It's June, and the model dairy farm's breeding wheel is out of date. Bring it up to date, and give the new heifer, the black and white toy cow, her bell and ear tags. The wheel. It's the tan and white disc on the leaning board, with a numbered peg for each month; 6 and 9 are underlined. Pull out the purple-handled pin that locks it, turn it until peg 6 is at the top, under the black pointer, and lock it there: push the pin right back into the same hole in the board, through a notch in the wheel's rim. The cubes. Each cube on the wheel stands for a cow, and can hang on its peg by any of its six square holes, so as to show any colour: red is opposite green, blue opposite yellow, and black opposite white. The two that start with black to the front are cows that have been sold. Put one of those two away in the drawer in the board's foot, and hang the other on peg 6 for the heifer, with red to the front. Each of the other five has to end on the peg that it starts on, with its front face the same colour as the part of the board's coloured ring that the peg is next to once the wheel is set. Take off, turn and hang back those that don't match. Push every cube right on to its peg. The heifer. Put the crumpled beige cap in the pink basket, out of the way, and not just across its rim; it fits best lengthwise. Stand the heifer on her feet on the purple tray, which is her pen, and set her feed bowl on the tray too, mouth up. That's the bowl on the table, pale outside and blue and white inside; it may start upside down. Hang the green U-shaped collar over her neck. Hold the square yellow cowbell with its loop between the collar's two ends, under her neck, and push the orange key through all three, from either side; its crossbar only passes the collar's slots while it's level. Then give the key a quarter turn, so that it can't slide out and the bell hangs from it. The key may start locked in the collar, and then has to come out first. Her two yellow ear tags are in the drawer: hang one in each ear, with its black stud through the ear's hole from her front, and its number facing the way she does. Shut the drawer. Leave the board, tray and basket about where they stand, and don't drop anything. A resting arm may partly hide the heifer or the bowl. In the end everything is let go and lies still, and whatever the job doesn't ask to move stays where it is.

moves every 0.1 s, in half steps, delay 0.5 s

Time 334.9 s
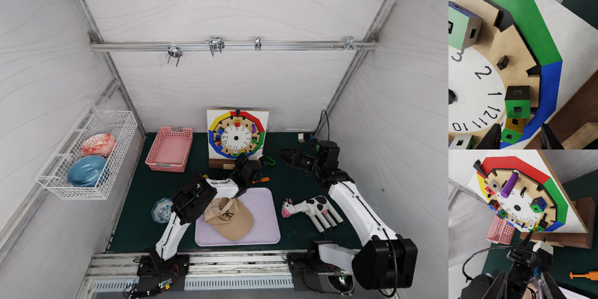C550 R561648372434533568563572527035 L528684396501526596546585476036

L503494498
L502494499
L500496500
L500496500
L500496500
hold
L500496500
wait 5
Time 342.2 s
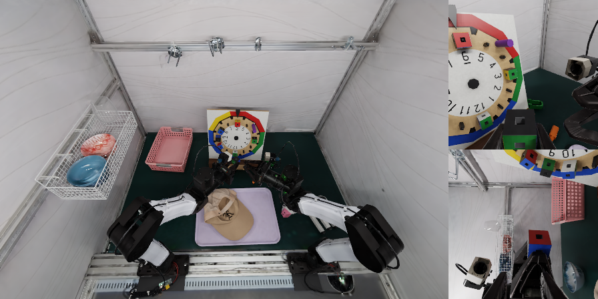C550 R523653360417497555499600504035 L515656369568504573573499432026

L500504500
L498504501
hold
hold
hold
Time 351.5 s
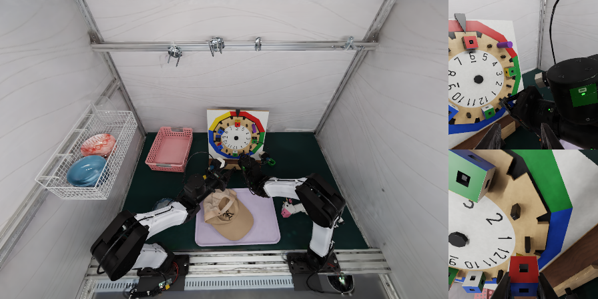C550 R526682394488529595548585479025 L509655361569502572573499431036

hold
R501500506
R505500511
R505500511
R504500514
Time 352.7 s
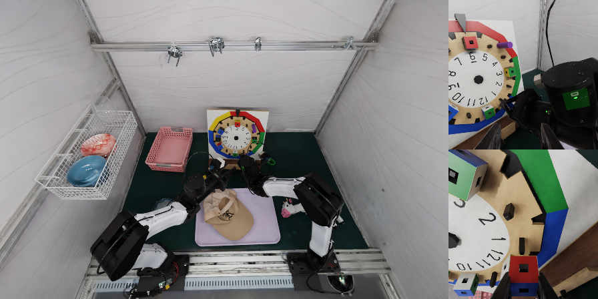C550 R527684396490531595550584478025 L509655361569502573573499431036

R499494506
R498494504
R499496503
R498496501
hold
hold
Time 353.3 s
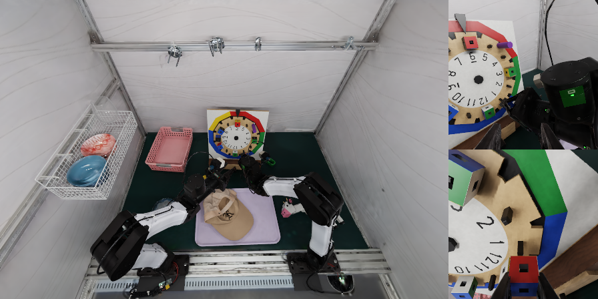C550 R527684396489531594550584478025 L509655361569502573573499431036

hold
hold
hold
R499502503
R500502504
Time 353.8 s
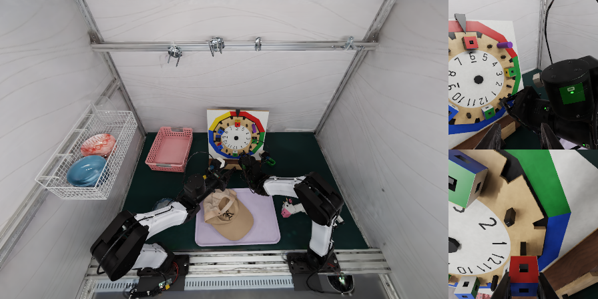C550 R527683396489531595549584479025 L509655361569502573573499431036

R501504509
R501502513
R501502513
R502502511
R501502506
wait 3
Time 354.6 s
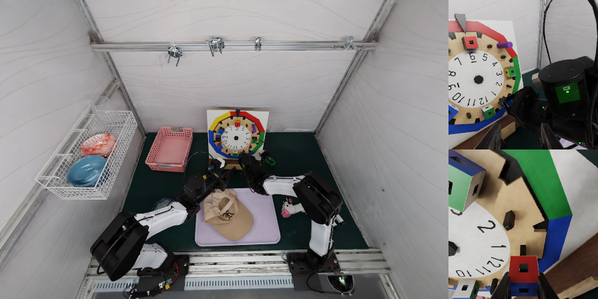C550 R527684398489530595549585479025 L509655361569502573573499431036

hold
R499502506
R499504510
R500504514
R498504515
R498504515
R500504514
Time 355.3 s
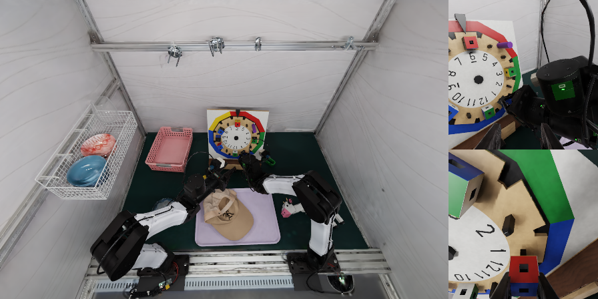C550 R527684399489530595549584479025 L509655361569502573573499431036

R501504513
R501504509
R500502504
R500502504
R500502504
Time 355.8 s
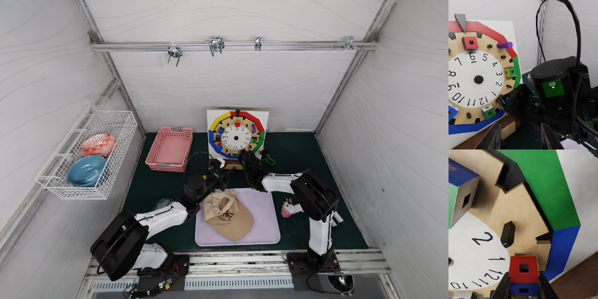C550 R527684402489530595549585479025 L509655361569502573573499431036

R500502504
R500502504
R500502504
R500502504
R500502504
R500502504
R502502503
R502502503
R500502504
R500502504500502500529 L476524508487496510500
R502502503500502500529 L453550515474492523500
R502502503500500500519 L414552528464482532500
R502500496 L390552536460476537500
R500498486 L399536535468478532500
R500496477501502497500 L415528530474482526500
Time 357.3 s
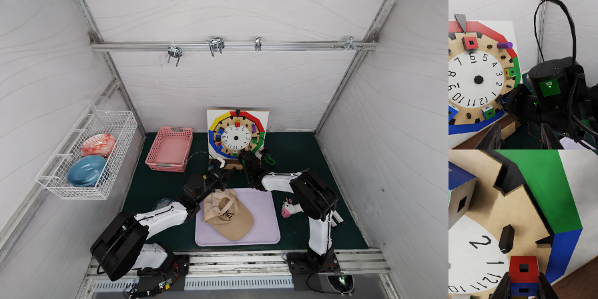C550 R527685403489530595549584479034 L508655361569502573573499431036

R503494451501502490500 L456526516483490518500
R508488429503504482500 L481516507491496508500
R502478397505502464500 L496512498496502505500
R498468381510502449500 L499510498
R497476370511500434500 L499510498
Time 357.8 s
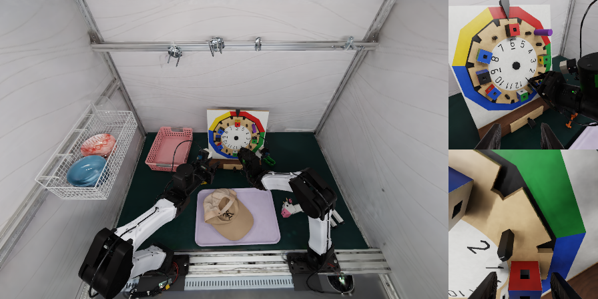C550 R527685404489530595549585479053 L491653369555518582583501444036

R499486366512498424500 L499510498
R496494399512494417500 L499510498
R491498430510490414500 L499510498
R487498501509488412500 L499510498
R485502554508488410500 L499508498
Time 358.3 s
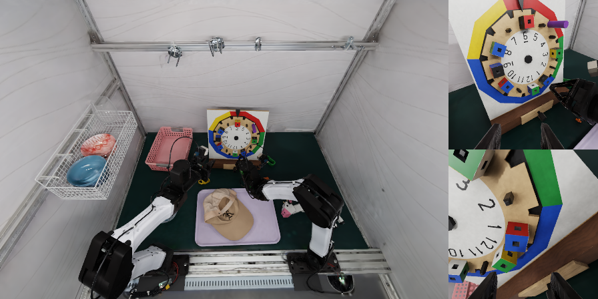C550 R524685386492530595566573483053 L487654371551523583585502447036

R479506598507490413500 L499506498
R482506615506492419500 L500504500
R486502591504496446500
R488498564504498469500
R492498529502498485500
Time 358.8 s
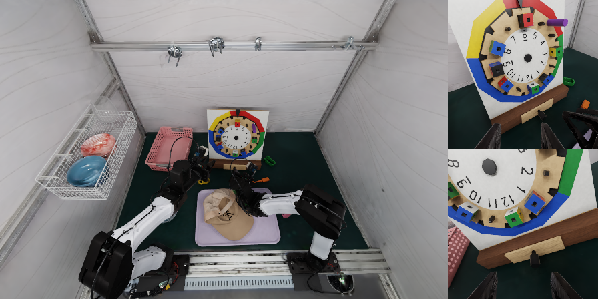C550 R519685375494527596592539495053 L487655370552524582584503446036

R494500509500498493500
hold
hold
hold
R496502505500500500481
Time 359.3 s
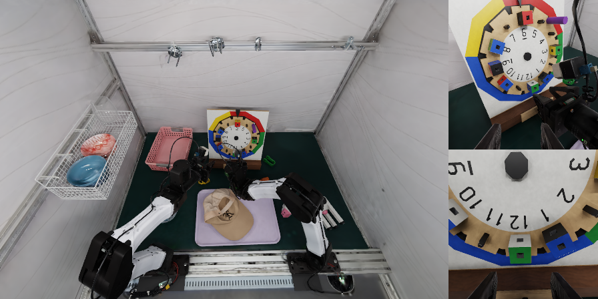C550 R516687394503524597600502497053 L487655370552525582584503446036

R495502510500498500481
R497506521500498500490
R500510526
R500508523
R498506520
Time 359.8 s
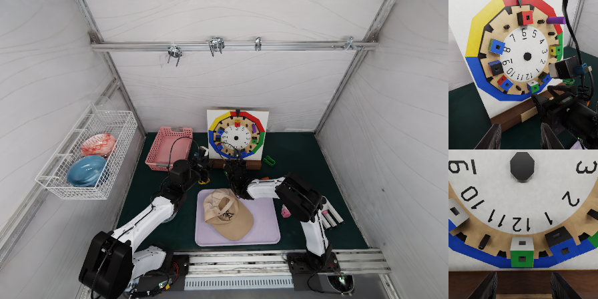C550 R516687395502524597600501497045 L487655370552525582584503446036

R496504517
R497504518
R499504517
R502506518
R501504516500502500500
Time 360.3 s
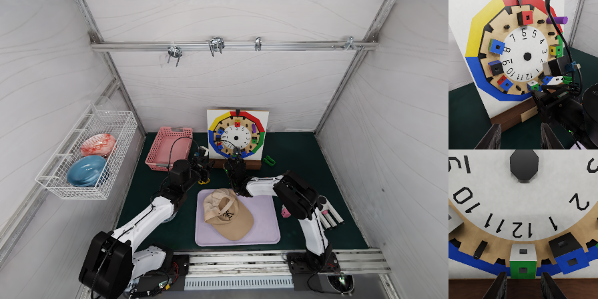C550 R516688399502524597600500498035 L487655370552525582584503446036

R502504511
R500502504
R503504501
R503504501
R501504502
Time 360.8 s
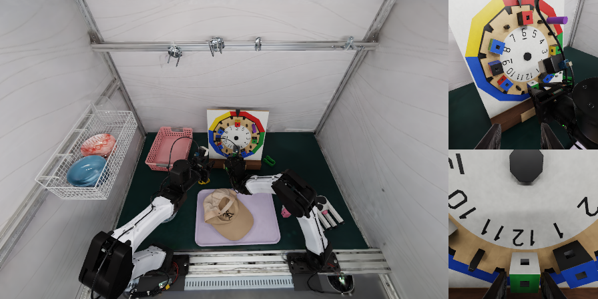C550 R516688402502524597600500498035 L487655370552525582584503446036

R501504502
R503504501
R503504501
R502504499
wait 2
R502502499500500500482
R502502499500500500482
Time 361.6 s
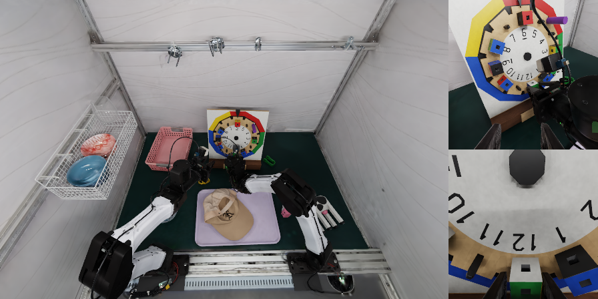C550 R516688403502524597600501497035 L487655370552525582584503446036

R501502497500500500490
R499502498500500500492
R499502498500500500492
R499502498500500500492
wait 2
R497500492
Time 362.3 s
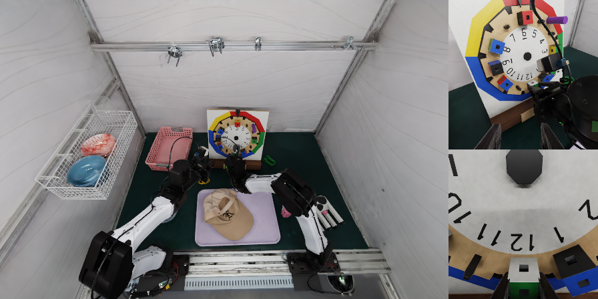C550 R516689403503524597600500497026 L487655370552525582584503446036

R498500485
R498496466
R500494451497500499490
R494492419489488493490
R490492393478476488490
R484484373462450481490 L507494500511504510500
R479466369452428483490 L517486501522510519500
R480420378446408493490 L533476503539518539500
R479394383442392501490 L548466505555526553500
R487380397446388508490 L560458505563530562500
R489374403450386515490 L564454505566534565500
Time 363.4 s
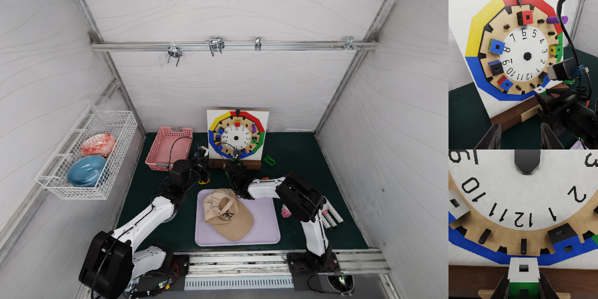C550 R516689392497529596600497504025 L487655370552525582584503446036

R487372435462398522490 L566456504567536566500
R489372460472410527490 L567460501566536565500
R494400490485438521490 L564464500562536561500
R496436512492462514490 L563468498558534558500
R496476505494480506490 L549470500542526540500
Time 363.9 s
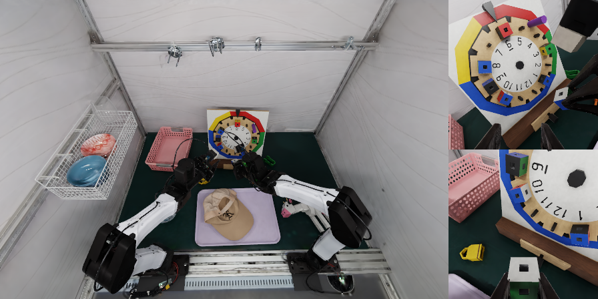C550 R515669375452552571584505553026 L494653371556521580572536440036

R498488501497490502490 L537480498525518525500
R500484493501494502490 L521496496510510513500
R499476494504496502490 L513504494503508508500
R499474494505496504490 L508508495499506506500
R499474494505496504490 L508508495498506504500
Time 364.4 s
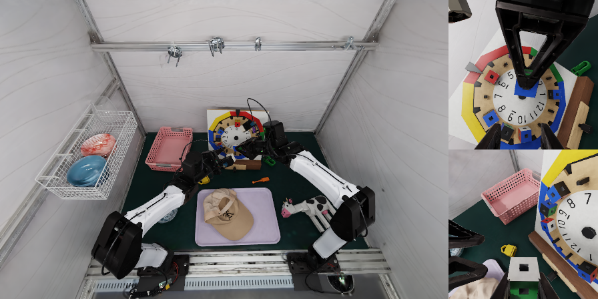C550 R517647379424550543558521579026 L507645373566514574537580452036

R499474494505496504490 L507506496
R499474494505496504490 L507506496
R499476494505496504490 L504506495
R501482494 L502504496
R501486494
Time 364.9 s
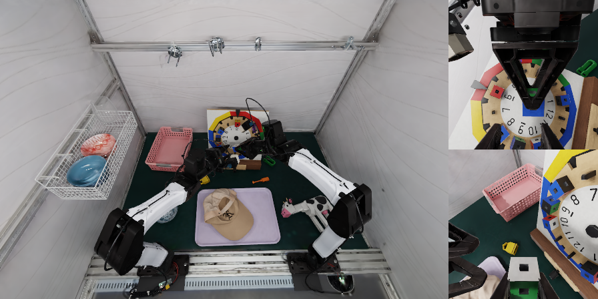C550 R517648379425551541558522579026 L509643373568513572532584455036

R502488496
R502488496
R503488498
R503490498
R502494499
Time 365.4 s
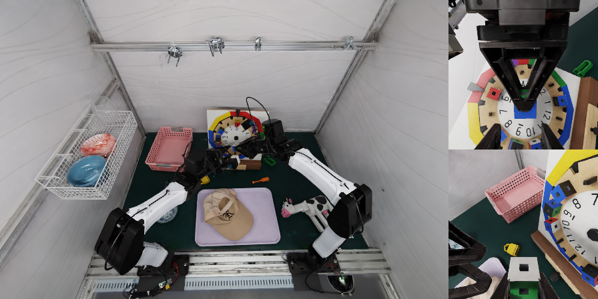C550 R516647379423550541556522580026 L510644373569515571530583454036

hold
hold
hold
L504496507503498501500
L506494510504496500500
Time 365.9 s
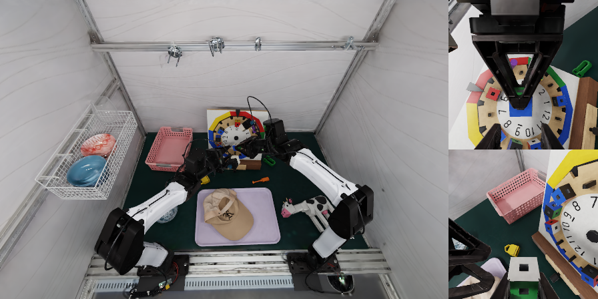C550 R516645378423549541556521580026 L510644373569515570530583453036

L510492515506494499500
L512492516506494499500
L512490516508496497500
L512488516508496497500
L508486514506496499500
L504486510506496499500
L500484507506498499500
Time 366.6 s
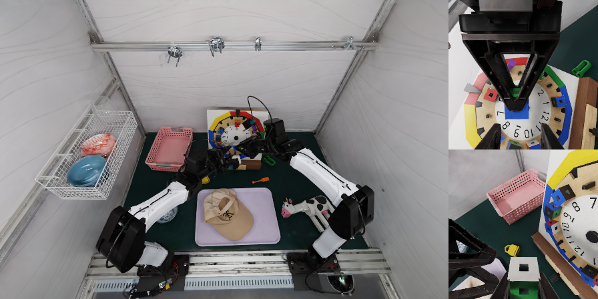C550 R516645378423549541556521580026 L511645373569515571529583453036

L497488507506498499500
L499488506
L499490506
L499490506
L499494506
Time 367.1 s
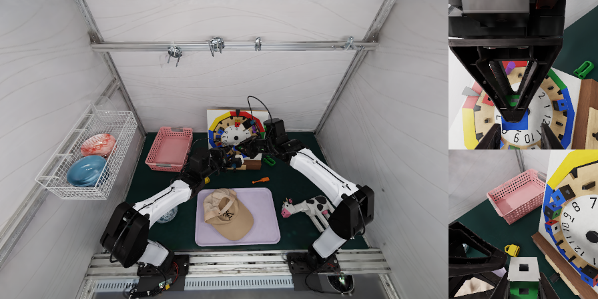C550 R516645378423549541556521580026 L513645375569515571529584454036

L499496503
hold
hold
hold
hold
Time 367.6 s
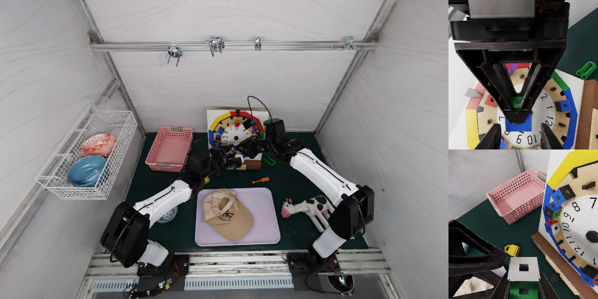C550 R516645378423549541556521580026 L513644375569513571529585456036

L503500505
L507500507
L510502513
L512504511
L512504511
L510502508
L511502507
L511502507
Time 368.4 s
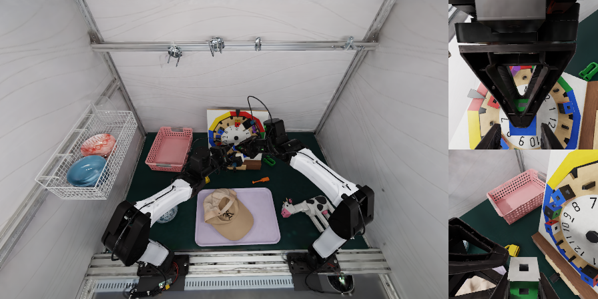C550 R516645378423549541556521580026 L514644376569512572530585457036

L509502504
L506502501
L503500498
L503500498
L503500498
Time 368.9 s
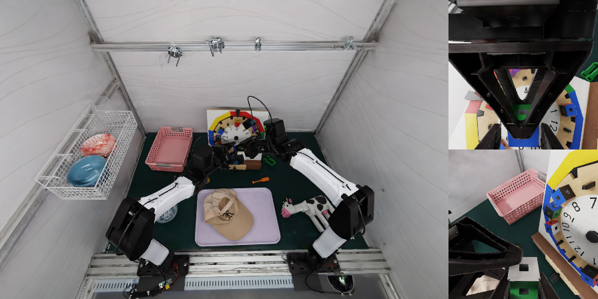C550 R516645378423549541556521580026 L516644379568513572530585457036

L503502498
hold
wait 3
L500502500497500499482
L500502500497500499481
L500500500499500498490
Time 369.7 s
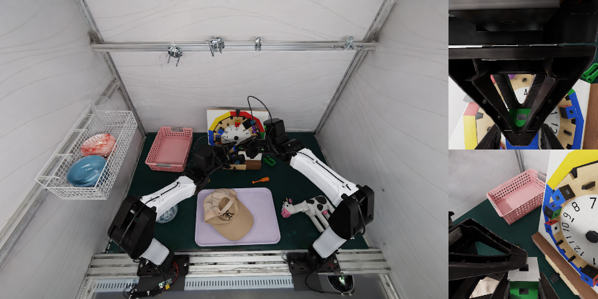C550 R517645378423549541556521580026 L516644379569512572530585457036

L500500500500500500492
L500500500500500500492
L500500500500500500492
hold
hold
hold
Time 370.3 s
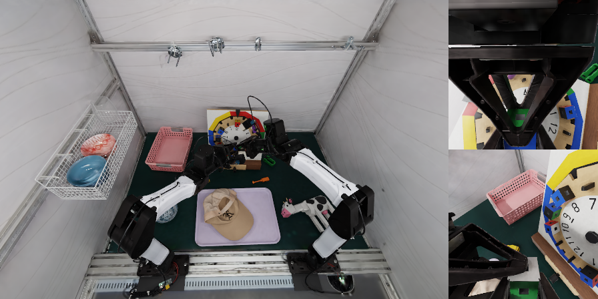C550 R516645378423549541556521580026 L517645379569513572530585456026

hold
R500502500497500499514
R500502500497500499510
R500502500497500499506
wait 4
R511496488
R526490477497496499500
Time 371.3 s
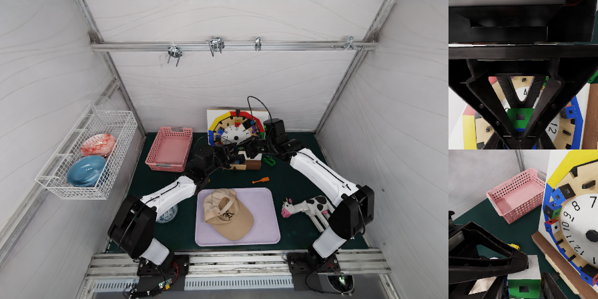C550 R517645378423549541556521580035 L516645379568513572530585456026

R539480471 L496496500501496497490
R550468466 L490490499500494493490
R539466471504498502500 L477486500500484477490
R522472479507498503500 L467486500499474461490
R510484486506498501500 L453512501489458434490
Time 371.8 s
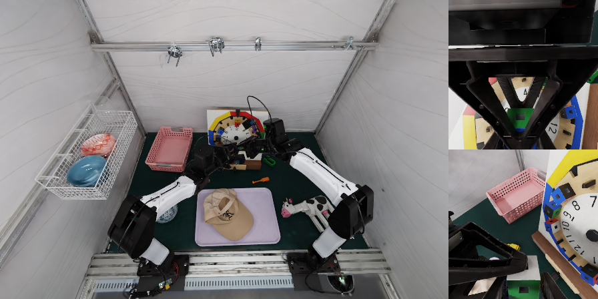C550 R517646378423550540556522580035 L516645379568513572530585456026

R505494490 L444526502484446411490
R505496490 L446556512477438399490
R505496490 L450586522472432395490
R505496490 L463612539465430399490
R505496490 L475622551465430402490
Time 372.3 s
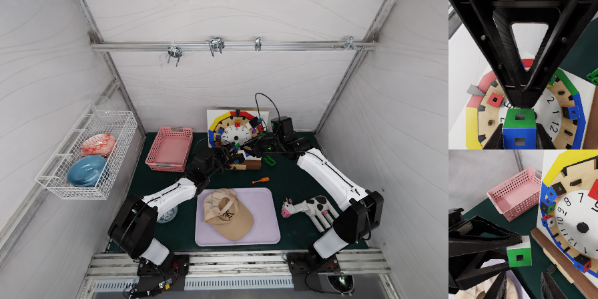C550 R522642376423550541557523579035 L514645380564507577541581459026

R505496490 L488616564467432410490
R504496491 L502602572473436415490
R503496493 L512564556483456440490
L517544539488474462490
L503528517491486482490
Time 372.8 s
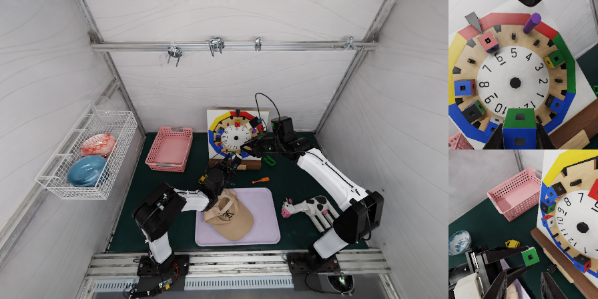C550 R522642376423550541557522579035 L512670384530503595588539472026

L497520507495492492490
L493522500494496499490
L494522499494498501490
L496522498494498501490
L496520498494498501490
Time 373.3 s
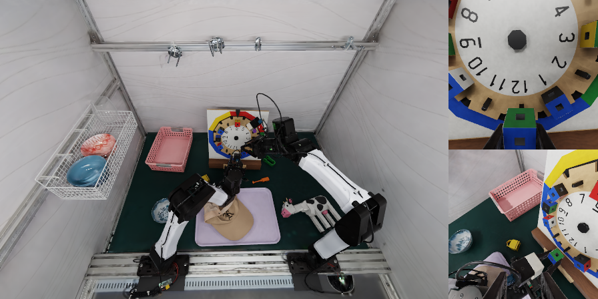C550 R523641375423549541556522580035 L517682395507506600600504493026

L496518498
L499516498
L499512498
L499508498
hold
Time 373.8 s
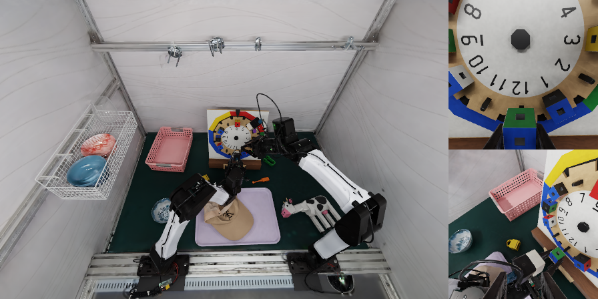C550 R523641375423549541556522580035 L516683395505507600600502495026

hold
hold
L499498503504500500490
L497496507506500499490
L499496513510500496490
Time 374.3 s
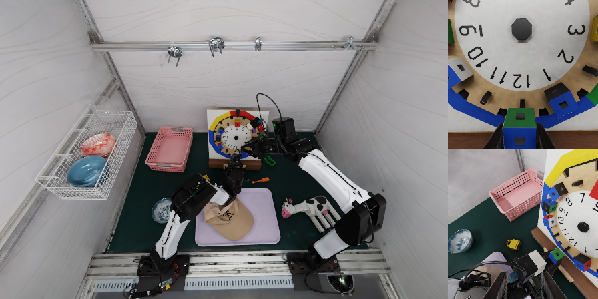C550 R523641375423549541556522580035 L516685395504509600600502495026

L499494517512500497490
L501494516511500498490
L502490518511500498490
L501482516510500496490
L500478514510500496490
L497478514508500497490
L497478514506500499490
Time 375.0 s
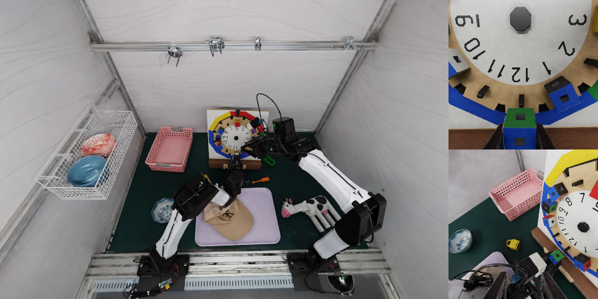C550 R523641375423549541556522580035 L516688395505508600600503495026

L496480512506500499490
L497480511506500499490
L499482510
L501488506
L504494502
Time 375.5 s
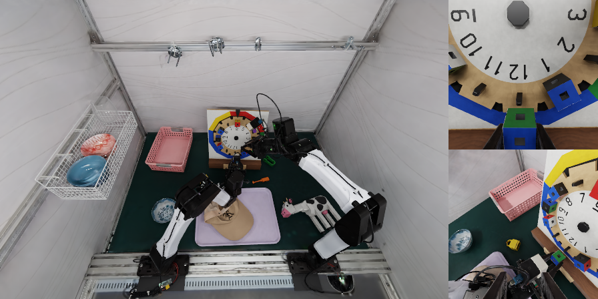C550 R523641375423549541556522580035 L517689396504507600600502495026

L502498499
hold
hold
L501504502
L500504504
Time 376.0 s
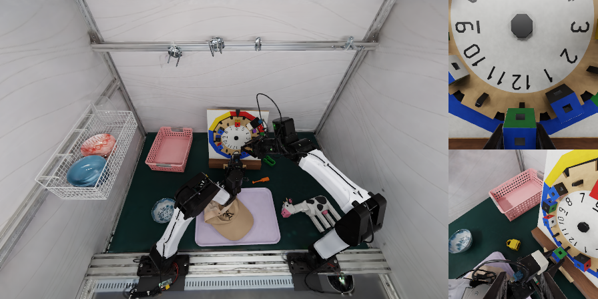C550 R523641375423549541556522580035 L516686397504504600600501496026

L501504509
L500504514
L498504515
L497506514
L498504508
L499502506
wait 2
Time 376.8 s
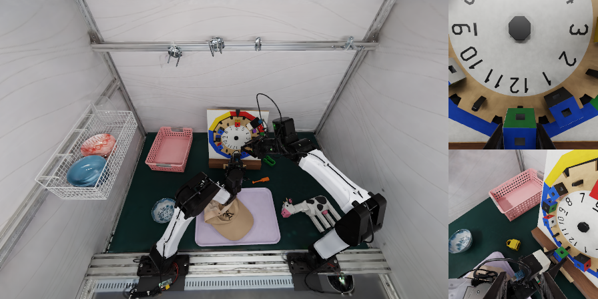C550 R523641375423549541556522580035 L517686399505503600600501495026

hold
L500504507
L502506511
L501506516
L502506518
L501506516
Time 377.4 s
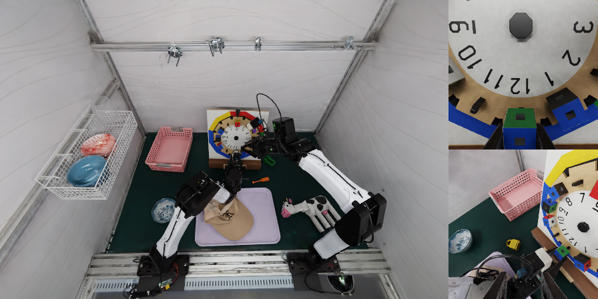C550 R523641375423549541556522580035 L516686400505503600600501495026

L501506516
L500504514
L499502510
L500502507
L499502506
